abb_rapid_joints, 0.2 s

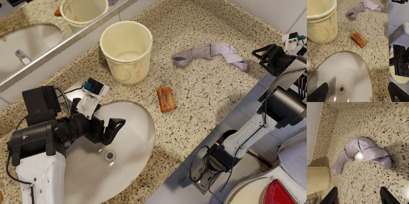R joints -90 109 82 -49 -52 -10, 132 -624 135, 78 -16 -60, -61 -35 -71, 65. L joints -27 100 97 -60 41 38, 308 -54 246, 0 -74 -67, -97 -17 18, 94. Camera 64 16 796, 30 -30 -90, -71 -71 0
T_ROB_R: MoveAbsJ [-90.4,108.6,81.7,-49.0,-51.5,-10.1], vmax, fine, tool0;
T_ROB_R: g_MoveTo 65.4;
T_ROB_L: MoveAbsJ [-27.2,99.8,97.3,-60.4,41.1,37.9], vmax, fine, tool0;
T_ROB_L: g_MoveTo 94.2;

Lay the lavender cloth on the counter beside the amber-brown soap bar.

T_ROB_R: MoveAbsJ [-90.2,107.2,82.0,-49.5,-52.1,-10.4], vmax, fine, tool0;
T_ROB_R: g_MoveTo 65.6;
T_ROB_L: g_MoveTo 94.4;
